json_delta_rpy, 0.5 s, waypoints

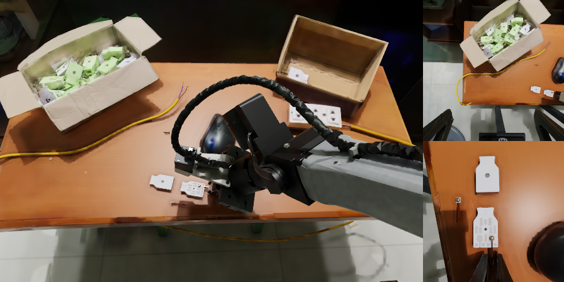R 231 -15 18, 11 49 -87, 97 -22 0, 12. L 274 277 302, 45 0 -89, 2 -100 1, 93. Camera 54 5 553, 45 -3 -89, -3 -100 2

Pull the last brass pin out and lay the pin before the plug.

{"right": {"position": {"x": -0.2, "y": -0.3, "z": 5.8}, "rotation": {"roll": -0.2, "pitch": 0.0, "yaw": 0.0}, "grip": 0.00}, "left": {"position": {"x": 0.0, "y": 0.0, "z": 0.2}}}
